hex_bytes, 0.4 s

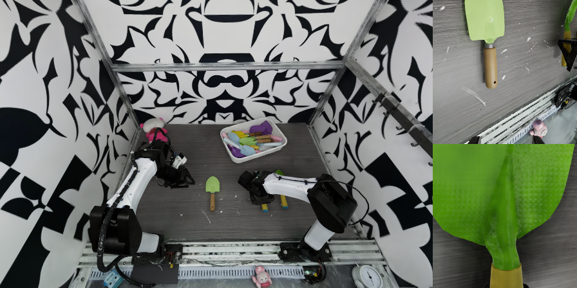R 225 862 346, 29 94 17, 95 -30 4, 21. L -117 712 354, 63 77 0, 77 -63 1, 38. Camera 884, 0 78 63, 100 0 0

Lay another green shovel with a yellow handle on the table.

8017FC7FD8027F87FCFFF8008008008008008009A7
